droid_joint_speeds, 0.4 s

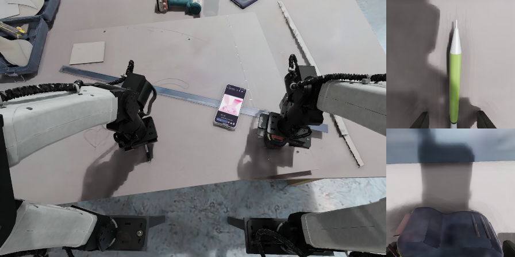R joints -2 96 51 -46 0 14, 261 -239 21, -1 1 -100, -27 -96 0, 94. L joints -15 95 48 -43 0 -35, 246 164 15, 0 0 -100, 34 -94 0, 45. Camera 56 0 564, 40 2 -92, 2 -100 -2

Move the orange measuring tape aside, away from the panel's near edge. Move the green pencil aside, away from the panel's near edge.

[0.00, 0.00, 0.00, 0.01, 0.00, -0.01, 0.43, 0.00, 0.00, 0.00, 0.00, 0.00, 0.00, 0.99]
